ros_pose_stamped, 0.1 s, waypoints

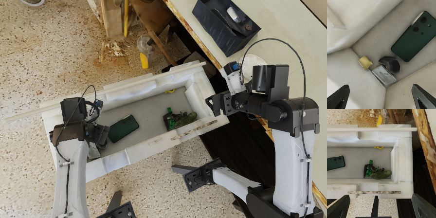R 279 -277 504, 48 0 -88, 0 -100 0, 92. L 366 171 298, 20 -5 -98, -62 -78 -9, 92. Camera 203 69 993, 20 -28 -94, -38 -91 19
right_pose: {position: {x: 0.2790, y: -0.2770, z: 0.5038}, orientation: {x: 0.969, y: 0.001, z: 0.249, w: 0.001}}
right_gripper: {position: 0.0922}
left_pose: {position: {x: 0.3662, y: 0.1711, z: 0.2977}, orientation: {x: -0.938, y: 0.331, z: -0.104, w: 0.011}}
left_gripper: {position: 0.0922}

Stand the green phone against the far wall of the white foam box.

left_pose: {position: {x: 0.3596, y: 0.1113, z: 0.2186}, orientation: {x: -0.856, y: 0.515, z: -0.018, w: 0.038}}
